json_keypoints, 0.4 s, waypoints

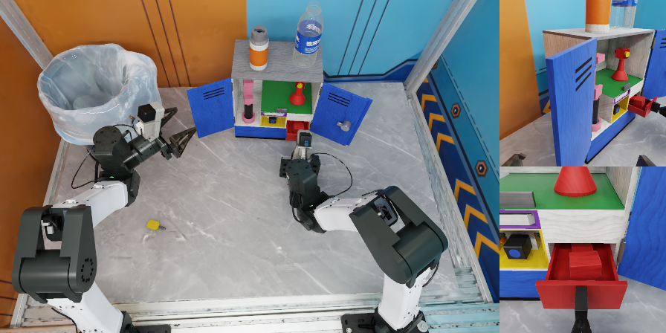R 463 -142 90, 96 -11 -26, -11 -99 0, 0. L 481 160 209, 63 -78 0, -78 -63 0, 76. Camera 2 18 860, 47 -3 -88, -5 -100 0
{"right": {"points": [347.4, -129.2, 121.1, 463.8, -132.4, 90.4, 461.5, -152.3, 90.4]}, "left": {"points": [406.2, 253.9, 209.4, 443.9, 130.3, 209.5, 518.8, 190.4, 209.3]}}

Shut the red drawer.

{"right": {"points": [361.1, -130.4, 120.9, 477.5, -134.0, 90.4, 475.2, -153.9, 90.4]}, "left": {"points": [406.1, 253.8, 209.4, 444.0, 130.3, 209.4, 518.7, 190.4, 209.3]}}
